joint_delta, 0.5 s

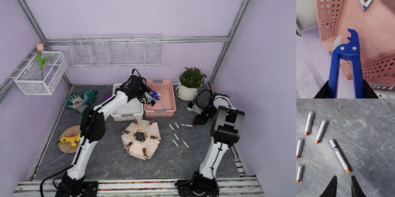R joints -20 117 87 -68 -24 -69, 351 -357 44, 2 43 -90, 73 -62 -28, 24. L joints -33 139 126 -26 7 111, 545 -65 132, 58 -52 -63, -29 59 -75, 48. Camera -136 -53 874, 64 -1 -77, -2 -100 0

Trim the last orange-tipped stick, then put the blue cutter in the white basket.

R474510489501424188501 L500500500500500500499
